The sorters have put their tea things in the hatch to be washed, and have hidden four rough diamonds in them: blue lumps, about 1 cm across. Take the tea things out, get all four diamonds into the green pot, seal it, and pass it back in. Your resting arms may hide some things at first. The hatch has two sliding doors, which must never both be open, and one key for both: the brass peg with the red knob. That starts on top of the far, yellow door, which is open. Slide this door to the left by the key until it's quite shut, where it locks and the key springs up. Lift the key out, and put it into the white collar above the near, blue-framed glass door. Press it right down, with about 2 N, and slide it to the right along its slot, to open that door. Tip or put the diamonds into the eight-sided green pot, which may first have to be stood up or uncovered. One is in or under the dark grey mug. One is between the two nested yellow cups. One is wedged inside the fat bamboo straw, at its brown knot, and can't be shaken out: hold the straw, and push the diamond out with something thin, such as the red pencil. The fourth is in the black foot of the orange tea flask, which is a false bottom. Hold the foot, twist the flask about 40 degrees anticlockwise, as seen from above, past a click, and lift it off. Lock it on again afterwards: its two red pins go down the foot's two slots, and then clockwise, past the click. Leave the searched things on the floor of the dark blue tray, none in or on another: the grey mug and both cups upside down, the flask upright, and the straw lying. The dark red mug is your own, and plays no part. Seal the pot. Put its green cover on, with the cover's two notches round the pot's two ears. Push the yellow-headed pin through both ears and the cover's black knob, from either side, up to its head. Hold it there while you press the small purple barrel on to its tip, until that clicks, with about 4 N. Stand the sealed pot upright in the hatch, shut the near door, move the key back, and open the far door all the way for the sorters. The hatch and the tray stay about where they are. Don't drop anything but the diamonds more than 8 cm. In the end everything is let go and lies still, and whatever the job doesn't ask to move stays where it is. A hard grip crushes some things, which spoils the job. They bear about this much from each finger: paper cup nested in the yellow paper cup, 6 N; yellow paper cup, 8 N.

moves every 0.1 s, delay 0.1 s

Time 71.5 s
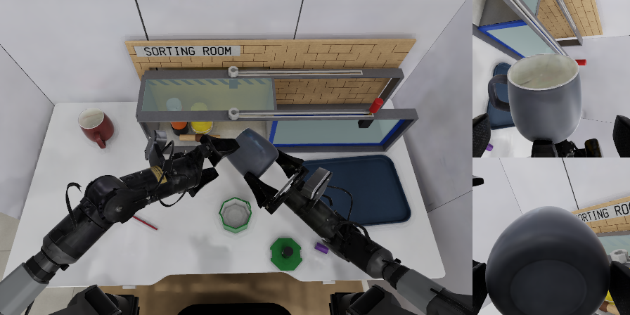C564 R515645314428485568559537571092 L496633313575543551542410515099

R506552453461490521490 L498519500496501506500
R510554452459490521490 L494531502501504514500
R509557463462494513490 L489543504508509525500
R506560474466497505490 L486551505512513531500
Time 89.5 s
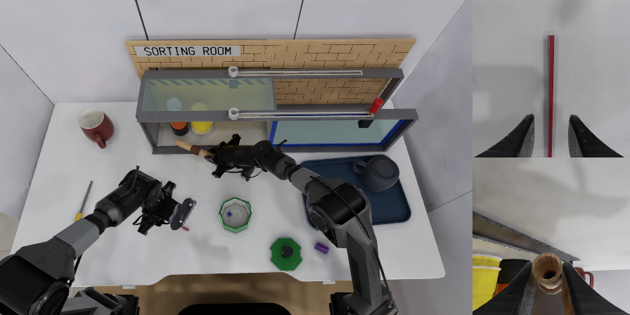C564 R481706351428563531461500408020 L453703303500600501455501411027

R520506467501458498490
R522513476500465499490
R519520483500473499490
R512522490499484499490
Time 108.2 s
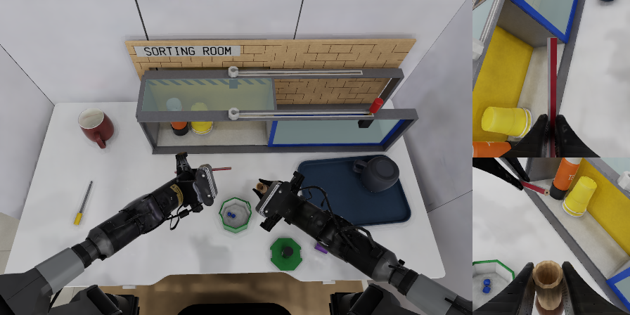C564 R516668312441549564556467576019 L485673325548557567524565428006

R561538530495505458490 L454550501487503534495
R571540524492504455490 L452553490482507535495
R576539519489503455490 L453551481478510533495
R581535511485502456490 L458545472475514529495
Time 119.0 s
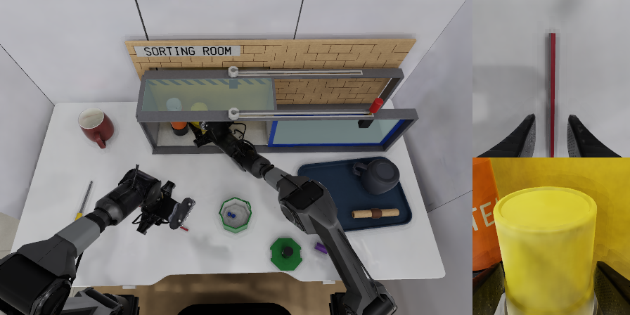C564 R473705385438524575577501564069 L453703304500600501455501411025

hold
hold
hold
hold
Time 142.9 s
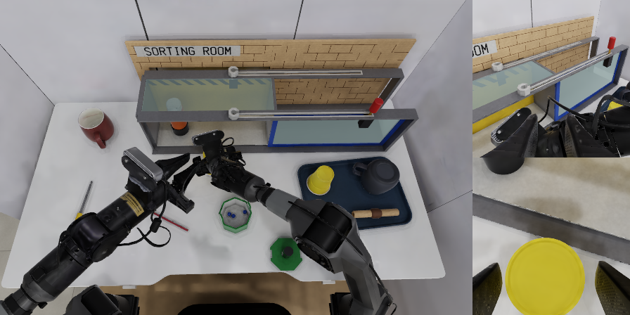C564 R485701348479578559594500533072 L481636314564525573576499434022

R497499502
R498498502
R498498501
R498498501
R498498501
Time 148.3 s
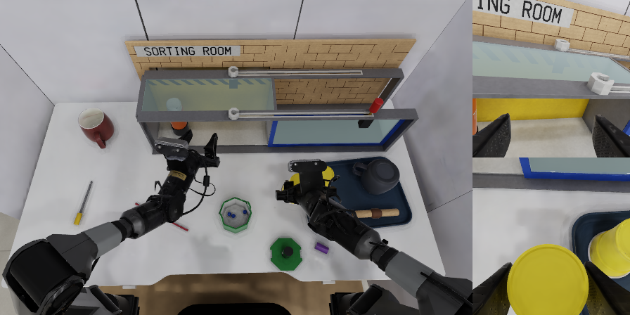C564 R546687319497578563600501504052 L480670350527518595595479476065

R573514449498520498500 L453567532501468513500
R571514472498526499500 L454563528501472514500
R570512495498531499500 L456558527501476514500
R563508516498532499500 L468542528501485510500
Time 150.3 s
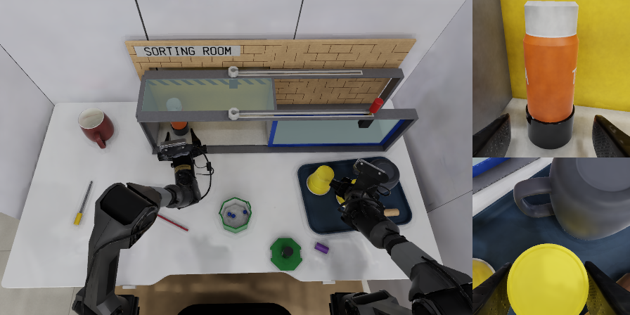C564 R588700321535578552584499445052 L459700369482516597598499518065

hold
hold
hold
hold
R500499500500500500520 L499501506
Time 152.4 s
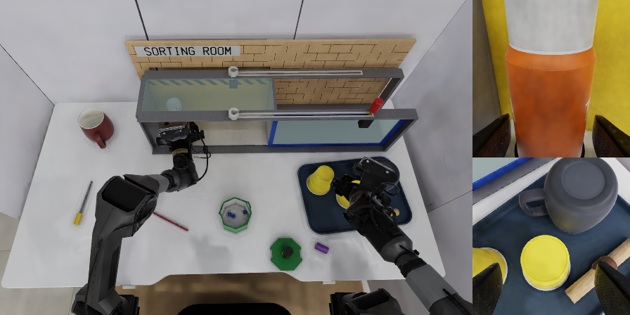C564 R585686315536578550583498444072 L457702383482516597598499518065

R498497501
hold
hold
hold
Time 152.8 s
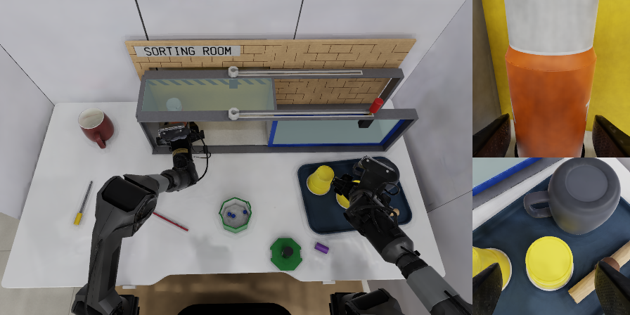C564 R584685316535578551583499445072 L457702383482516597598499518065

hold
R484501502498491501500 L500499499501500500474
R468502503495481502500 L499499499501500500474
R446500504493469502500 L499499499501500500485
R432499504493461503500 L499499499500500500490
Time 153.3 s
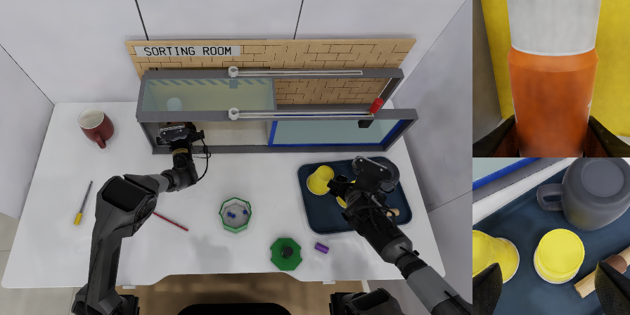C564 R579685316529580552589497454072 L457701383483516597598499518050

R423496501495456503500 L499499499500499500490
R420495498496454503500 L499499499500499500490
R420492493498454503500 L500497496
R420489490501454504500 L500494493
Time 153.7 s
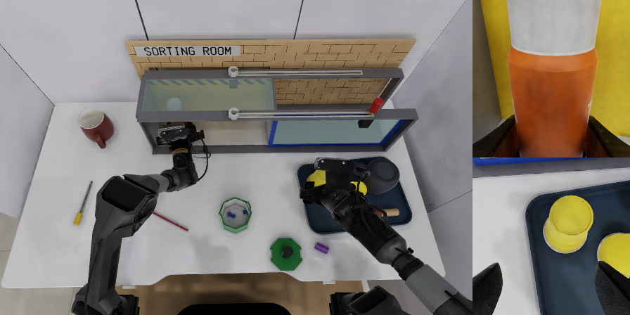C564 R555683316500584554600499501072 L457701383483516597598499518050

R421485485504454504500 L502494479
R421482482506455505500 L505494466
R423477478509456506500 L508492455500500500490
R424474475511457507500 L509490451500500499490
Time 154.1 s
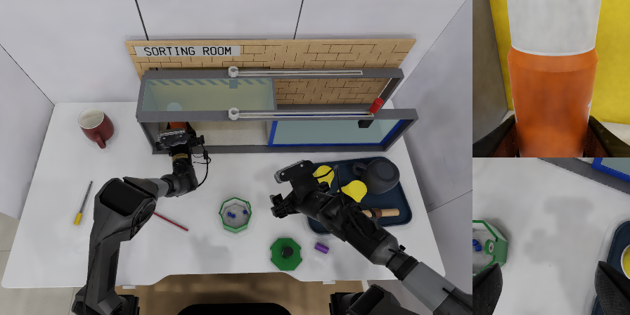C564 R530678310470582548586502550072 L457701376483517597598501517050

R434475476512462507500 L509488447498499498490
R444476477512468507500 L509486445498498497490
R465485487508481505500 L508484444498498496490
R482493496505491503500 L507484444498498496490
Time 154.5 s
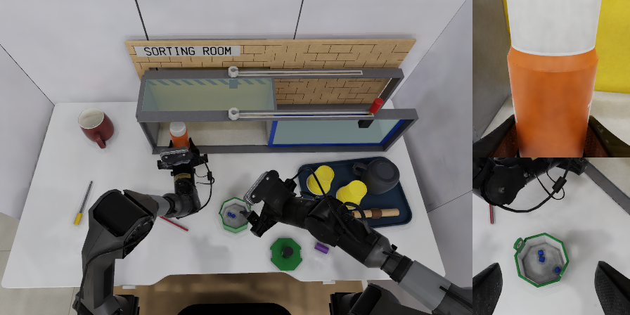C564 R512671303447575540560500580072 L461700361484521596599502516050

R493499502502498502500 L508487457493498485490
R496501503 L511489471488498474490
R496501503 L515491486484499464490
R497501503 L519494493482500460490
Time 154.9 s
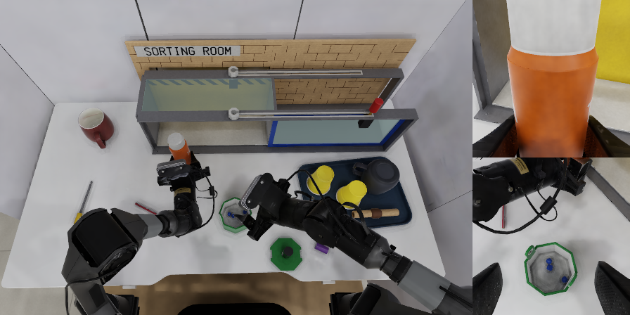C564 R508668301442572538553498585072 L464696346487533594598487518050

R498502503 L524495495481501459490
R498501502 L526494495481501459490
L529494491480502459490
L531494488478502460490
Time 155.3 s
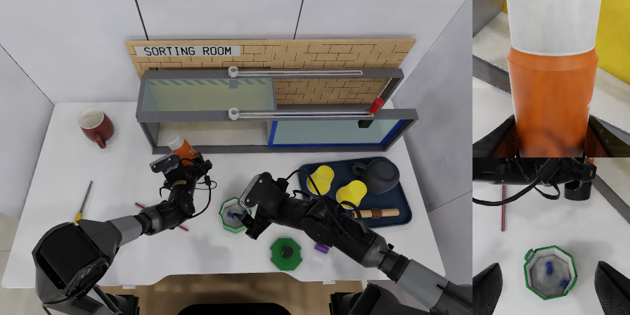C564 R507669302442572538554499584072 L471696344506554584585453524050

L533492484477503460490
L535489482476503461490
L535485478475504461490
L536481475474504462490
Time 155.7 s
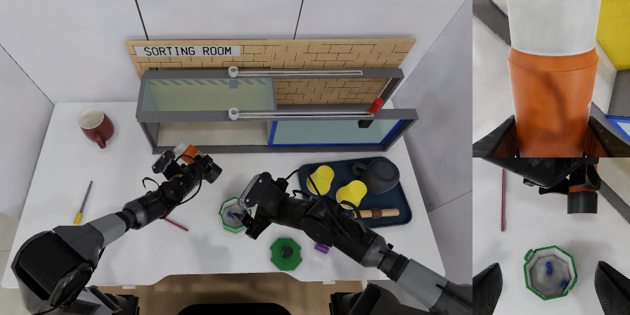C564 R507669302442572538554499584072 L480696338533567566561431539050

L535478471473505463490
L533475468471505463490
L529475464470507466490
L527475461469507467490
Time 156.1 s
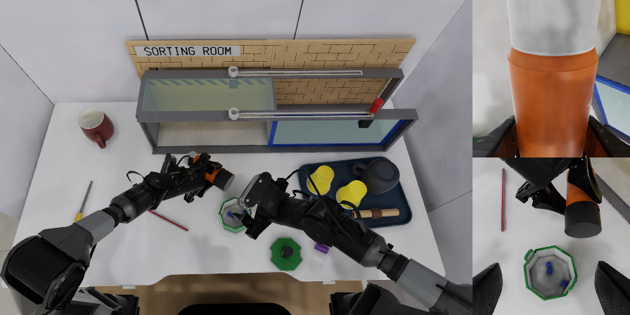C564 R507669302442572538554499584072 L489693330560567544535429561050

L521480459467506469490
L517484458465505471490
L512488461467505475490
L509491466470504479490
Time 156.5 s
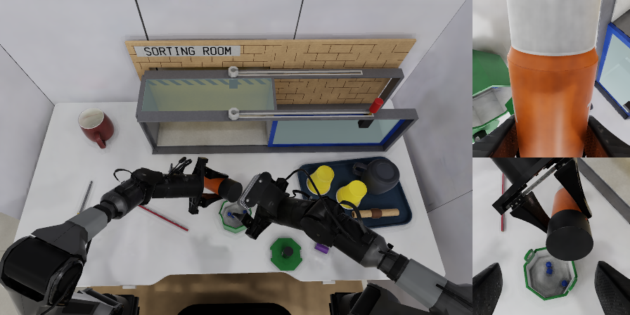C564 R507669302442572538554499584072 L494688319579558521521443579050

L506492478480503486490
L504493488489501491490
L504494494495501495490
L503495496497500496490
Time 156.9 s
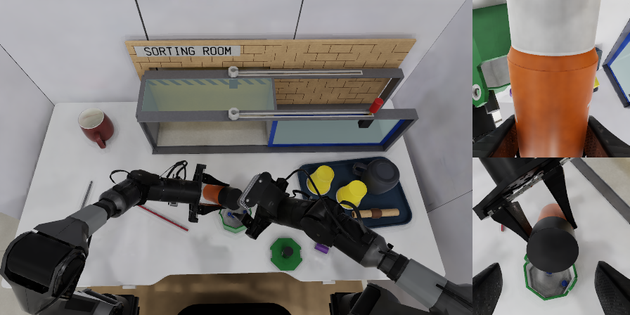C564 R507669302442572538554499584072 L496687312587549506516460590050

L503495496497500496490
L504495496497500496490
L503496496497500497490
L502497498
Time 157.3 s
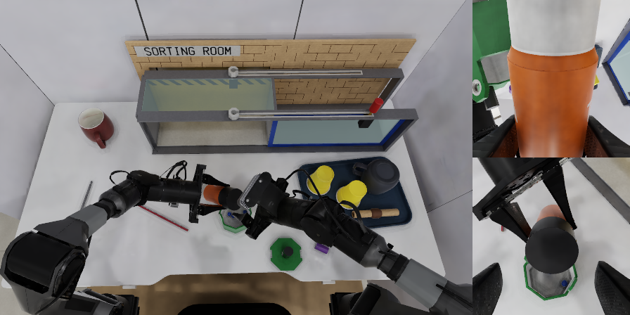C564 R507669302442572538554499584072 L496686311588548506515461591050

L501499498
hold
hold
hold
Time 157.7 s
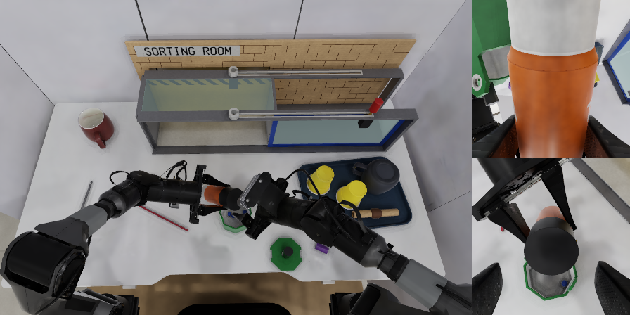C564 R507669302442572538554499584072 L496686311588547505515463592050

R497505502
R493509505
R488516509500500499500
R484520510
R484520510
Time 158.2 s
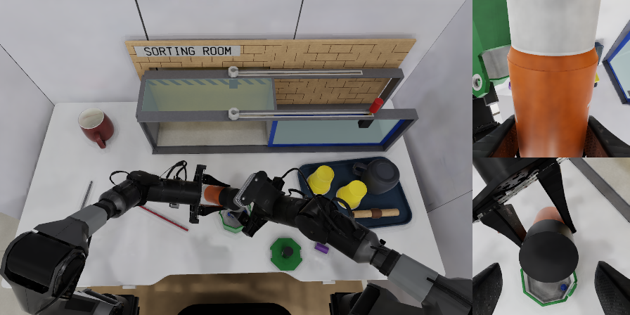C564 R505672304443572538554498584072 L496686311588547505515463592050

R485517510
R488512507
R490509505
R493504502
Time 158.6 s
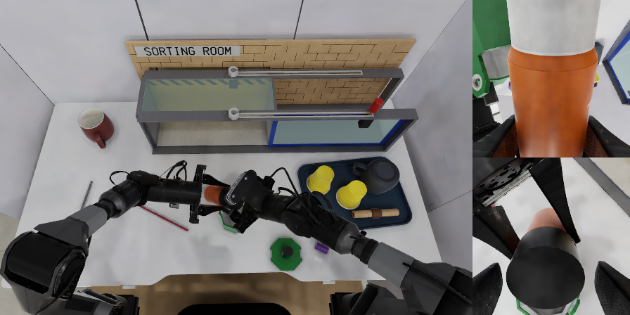C564 R501679307443573538554498584072 L496686311588547505515463592050

R496501501
R497499500
R498498499
R498498499
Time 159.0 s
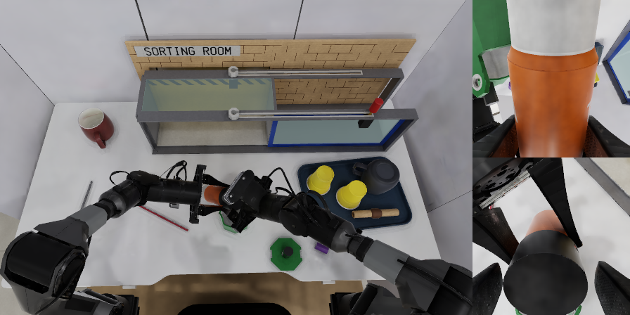C564 R500680308443573538554498584072 L496686311588547505515463592050

R498498499
R498498500
hold
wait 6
R500499500500500500473
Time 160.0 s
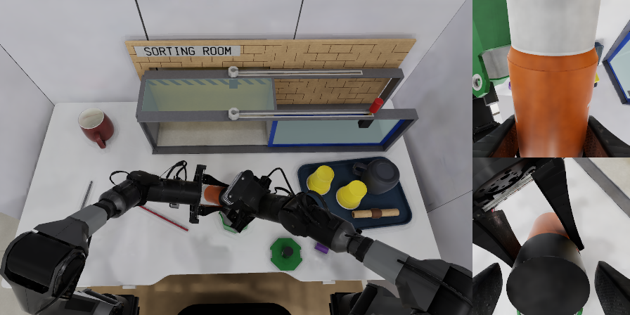C564 R499679308443572538554498584072 L496686311588547505515463592050

R499499501500500500473
R499499501500500500485
R499499500500500499491
R500499500500500499491
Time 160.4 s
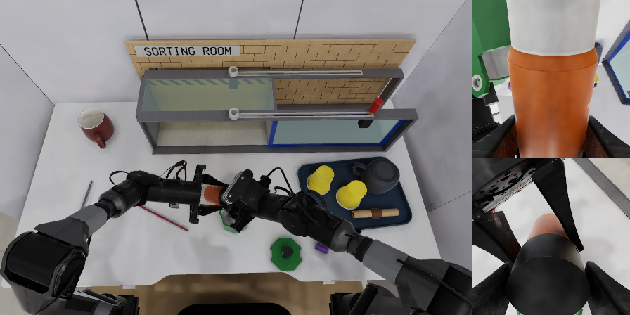C564 R499679308442572538554498584054 L496686311588547505514463592050

R500499500499500500491
hold
hold
R500499500504495497490
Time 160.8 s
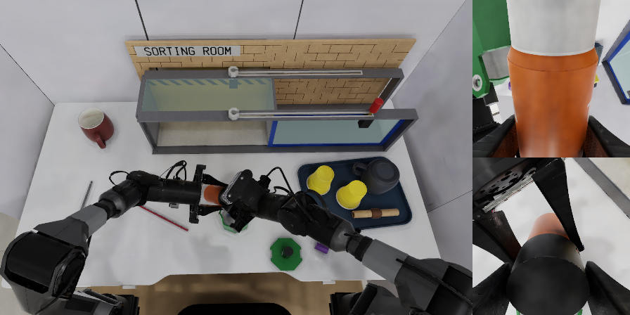C564 R499679308443573538553498585054 L496686311588547505514463592050

R500500499509489494490
R499499499515482490490
R499500499519476487490
R499500499522474485490
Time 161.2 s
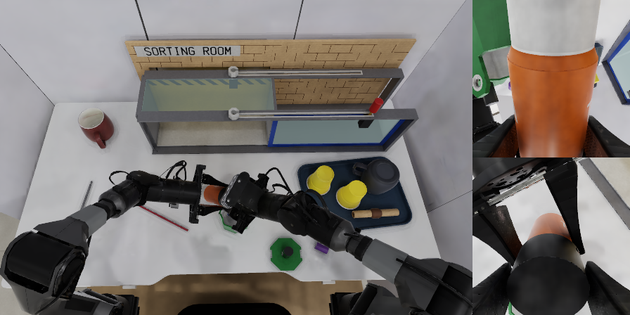C564 R499679308443573538546490588054 L496686311588547505514463592050

R499500499523472485490
R499500499521475486490
R500499499519478488490
R500499499512486492490
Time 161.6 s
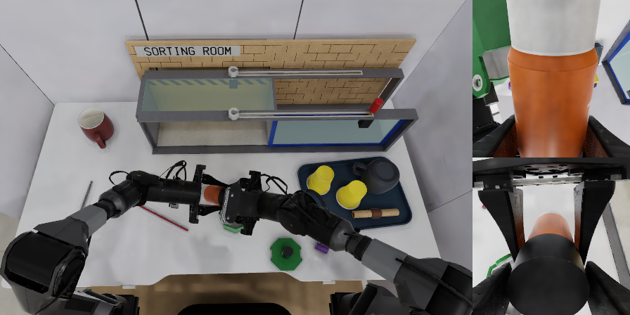C564 R499679308443573538513463592054 L496686311588547505514463592050

R500499499506492496490
R499499499503497498490
hold
R503495497
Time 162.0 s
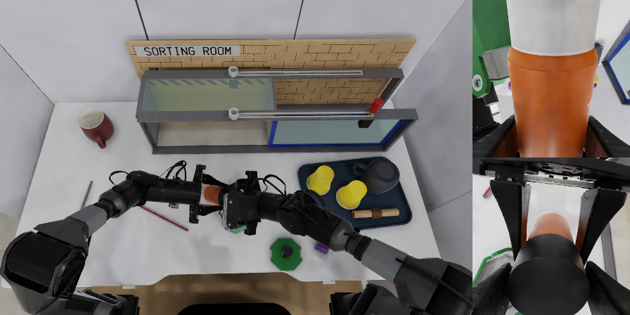C564 R499679308444573538503456590054 L496686311588547505514463592050

R506492495
R511487492
R514482490
R514482490
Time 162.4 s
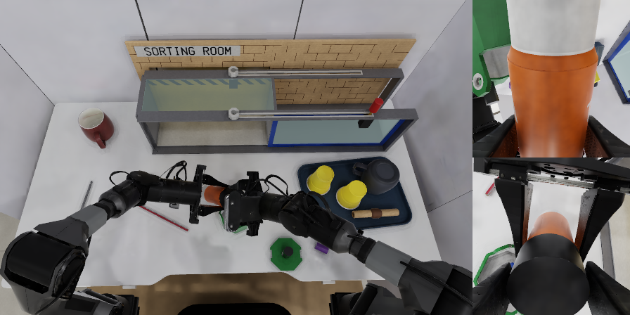C564 R500677306444574538501455589054 L496686311588546505515463592050

R514484492
R510491495
R507496498
R505498499
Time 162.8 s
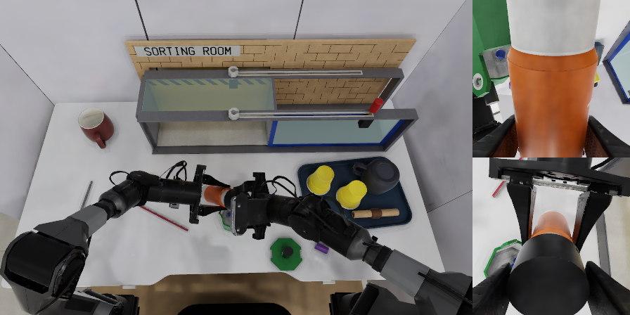C564 R503673304443573538501455589054 L496686311588546505515463592050

R504498500
R504498500
R504498500
R503499500
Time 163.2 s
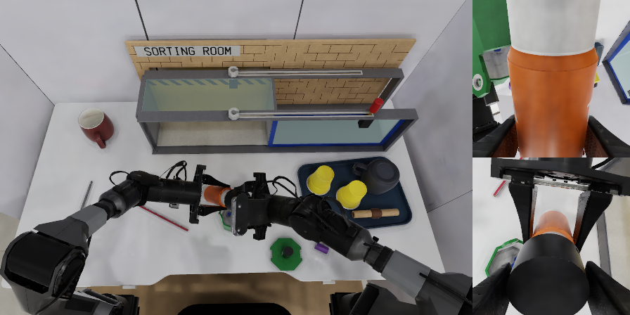C564 R503672304443573538501455589054 L496686311588547505514463592050

R502500500
R502501500
R502502500
R501502500
